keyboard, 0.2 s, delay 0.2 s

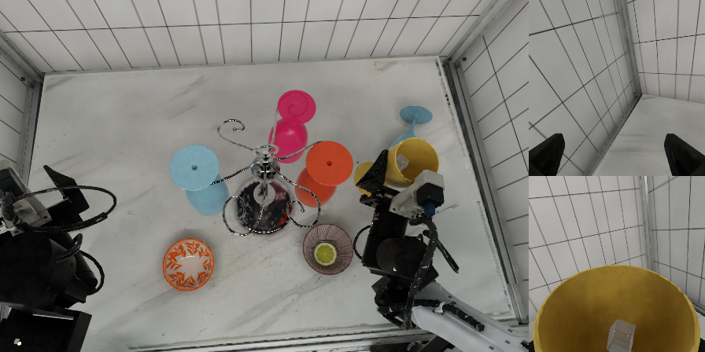R 264 564 215, 32 -10 94, 94 17 -30, 80. L -350 477 140, -65 13 75, 75 27 60, 92. Camera 802, 2 95 32, 100 -2 0

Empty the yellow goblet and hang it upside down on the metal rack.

R> a40 r5 s28 k4 q8 l7 x6
